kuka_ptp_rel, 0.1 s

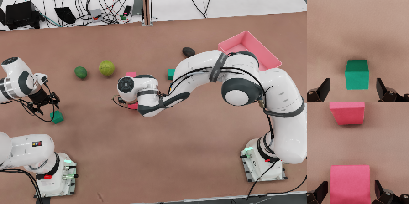R joints 50 46 19 -89 -39 135 91, 329 121 43, 26 0 -97, 1 -100 0, 85. L joints 5 -9 5 -162 -2 139 -11, 292 574 77, -23 -8 -97, 38 -92 -1, 83. Camera -216 18 1115, 45 -1 -89, -7 -100 -2

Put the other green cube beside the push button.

R: PTP_REL {A1 -0.56, A2 -1.35, A3 0.63, A4 -0.52, A5 0.45, A6 -0.82, A7 -0.48}
R: GRIP(84.0)
L: PTP_REL {A1 -0.10, A2 1.53, A3 -0.14, A4 -0.14, A5 -0.49, A6 1.53, A7 0.22}
L: GRIP(83.6)
